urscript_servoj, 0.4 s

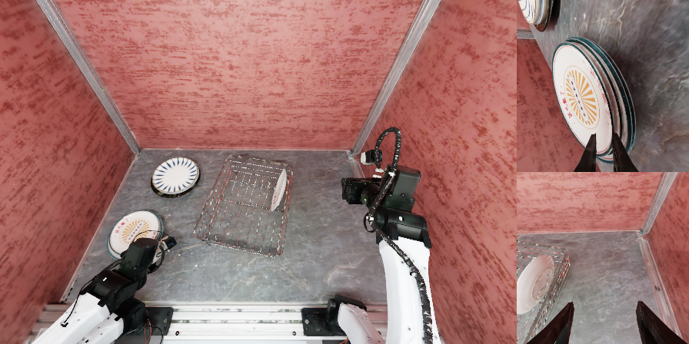R joints -16 61 65 -37 -13 -7, 326 -354 295, 85 -1 -53, -1 -100 0, 59. L joints -22 34 14 -35 -37 45, 197 337 64, 64 40 -65, -53 -39 -76, 16. Camera -53 -61 799, 63 -1 -77, 0 -100 1
servoj([-0.2744, 1.0563, 1.1385, -0.6531, -0.2341, -0.1239]) # right
rq_move(93) # right
servoj([-0.3766, 0.5933, 0.2459, -0.6104, -0.6514, 0.7856]) # left
rq_move(210) # left

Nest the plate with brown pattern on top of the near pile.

rq_move(91) # right
servoj([-0.6680, 0.6489, 0.6334, -1.0848, -0.6431, 0.3636]) # left
rq_move(211) # left
